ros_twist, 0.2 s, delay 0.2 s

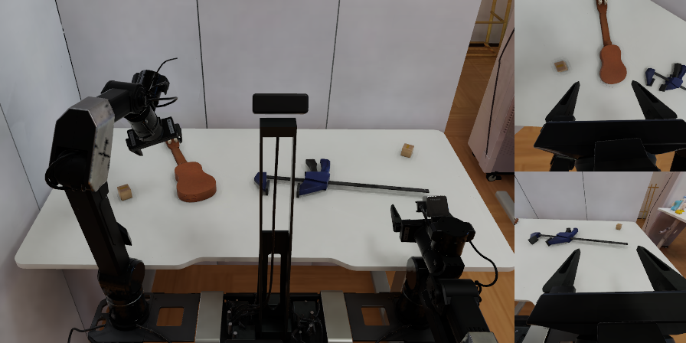R 123 -323 126, 100 2 -3, 2 -100 7, 97. L 287 274 183, 55 -5 -83, 23 -95 21, 97. Camera -661 37 822, 80 0 -60, 0 -100 0

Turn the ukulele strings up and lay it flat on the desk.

right_twist: {linear: {x: 0.000, y: 0.000, z: 0.000}, angular: {x: 0.00, y: 0.00, z: 0.00}}
right_gripper: {position: 0.097}
left_twist: {linear: {x: 0.081, y: -0.052, z: -0.086}, angular: {x: 0.07, y: 0.39, z: 0.15}}
left_gripper: {position: 0.097}
